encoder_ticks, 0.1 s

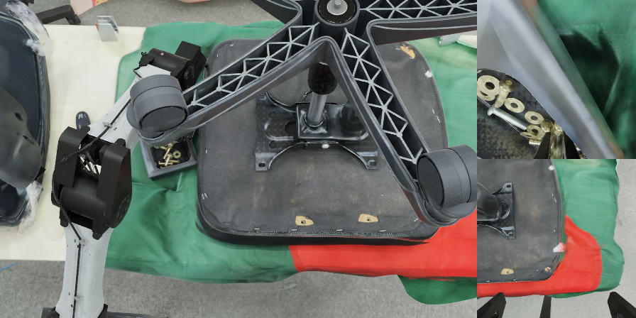R joints -14 76 97 -83 -6 -11, 273 -358 321, 49 -1 -87, -2 -100 1, 95. L joints -17 135 111 -73 -5 -7, 409 204 28, -10 13 -99, -18 -98 -11, 12. Camera 62 37 909, 33 2 -94, 7 -100 0
1894,2910,3157,1103,1985,1920,95,1856,3586,3307,1214,1987,1968,12

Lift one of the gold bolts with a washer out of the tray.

1894,2910,3157,1103,1985,1920,95,1856,3586,3307,1214,1988,1968,4
